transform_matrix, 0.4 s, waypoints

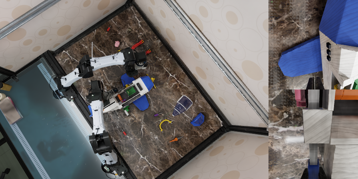R 175 59 87, 5 -1 -100, -8 -100 0, 12. L 415 86 94, -17 -29 -94, -20 -92 32, 2. Camera 262 -157 1346, 9 12 -99, 81 -59 0
right matrix: 0.995 -0.081 0.050 0.175 -0.081 -0.997 -0.006 0.059 0.051 0.002 -0.999 0.087; gripper: 0.012
left matrix: 0.965 -0.204 -0.166 0.415 -0.246 -0.924 -0.294 0.086 -0.093 0.324 -0.941 0.094; gripper: 0.002

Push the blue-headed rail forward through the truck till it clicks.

right matrix: 0.996 -0.079 0.039 0.175 -0.079 -0.997 -0.007 0.059 0.039 0.004 -0.999 0.087; gripper: 0.000
left matrix: 0.967 -0.208 -0.149 0.407 -0.245 -0.921 -0.304 0.110 -0.074 0.331 -0.941 0.064; gripper: 0.001
